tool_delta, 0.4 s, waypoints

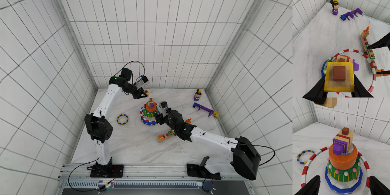R 88 671 449, -47 34 82, 87 0 50, 73. L -6 593 534, 75 63 19, 33 -10 -94, 31. Camera 893, 0 76 65, 100 0 0

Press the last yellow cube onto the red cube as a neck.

R504500499500501501501 L521507527487517522469
